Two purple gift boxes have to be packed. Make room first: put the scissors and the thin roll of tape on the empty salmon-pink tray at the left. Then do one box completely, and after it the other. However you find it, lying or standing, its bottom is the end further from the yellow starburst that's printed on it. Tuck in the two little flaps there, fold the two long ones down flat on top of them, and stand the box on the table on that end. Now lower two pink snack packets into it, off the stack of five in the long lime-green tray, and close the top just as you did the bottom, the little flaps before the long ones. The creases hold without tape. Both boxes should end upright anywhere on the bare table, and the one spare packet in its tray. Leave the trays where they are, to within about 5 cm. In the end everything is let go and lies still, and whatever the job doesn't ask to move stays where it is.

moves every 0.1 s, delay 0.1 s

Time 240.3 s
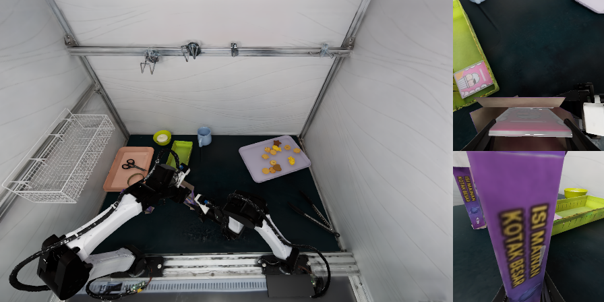C551 R463721349416513552553498585026 L458693351533578553584502445072

L506473508513501491500
L505475507512501492500
L504476505511501492500
L504476506510501493500
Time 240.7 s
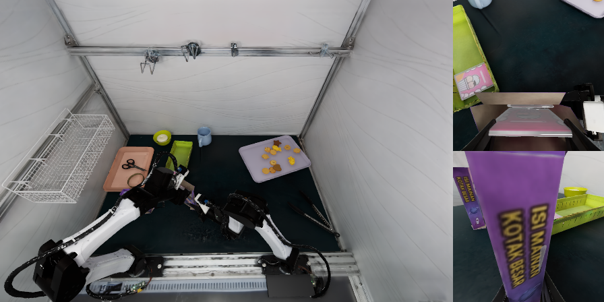C551 R463721349416513553553499585026 L458693351534576556584502445072

L505475506510501493500
L505475507509501493500
L505475507509501493500
L505475507509501493500
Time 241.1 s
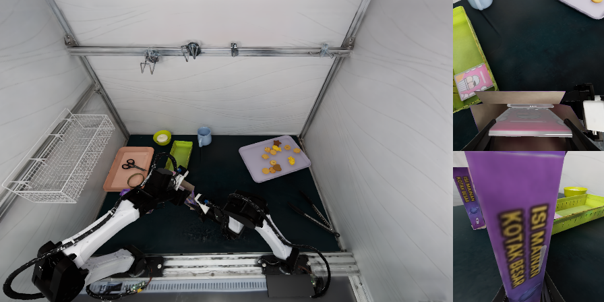C551 R463721349416513553553500585026 L458693351535575556584502445072

L505475507509501494500
L505477506508501494500
L505481506507501495500
L505486507506501496500
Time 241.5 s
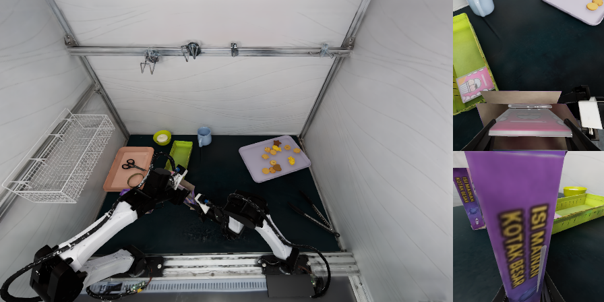C551 R463721349416513553553500585026 L458690351537572558584501445072

L504489507505500497500
L504491506504500498500
L503492505503500498500
L503493505503500498500
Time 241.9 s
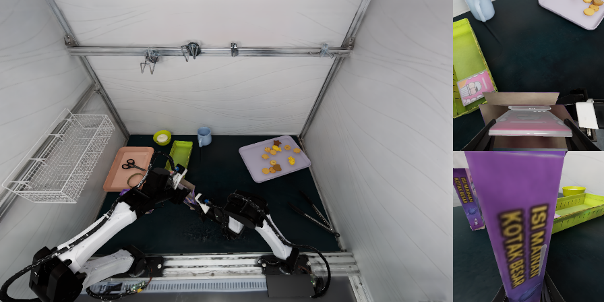C551 R463721349417513553554501584026 L459689351539571560583501445072

L502493504
L501495503
L498502498
L498502497
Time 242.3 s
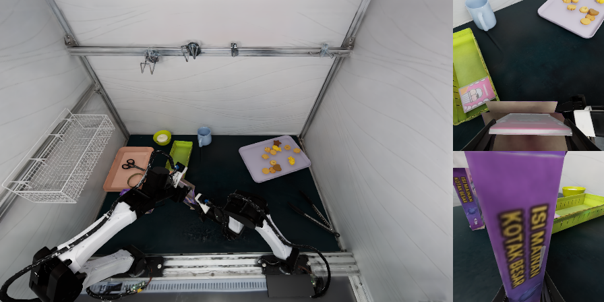C551 R463721349417513554554500584026 L460687353541567562583501445072

L498502497
L498502497
L498502497
L498503497
L498503497
L498504497
